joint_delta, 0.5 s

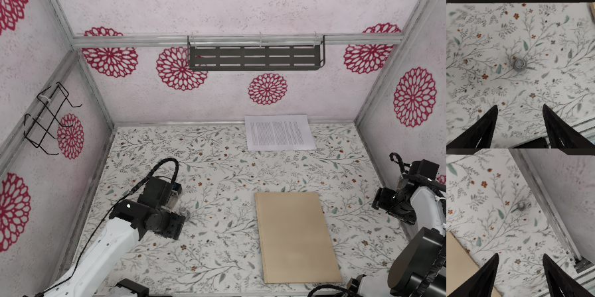R joints -33 81 58 -49 -1 0, 256 -466 107, 27 -17 -95, -53 -85 0, 68. L joints -21 62 46 -54 1 0, 215 221 116, 34 -13 -93, -37 -93 0, 70. Camera -123 56 882, 64 0 -77, -1 -100 -1

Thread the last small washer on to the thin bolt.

R500352369584500500502 L500500500500500500499
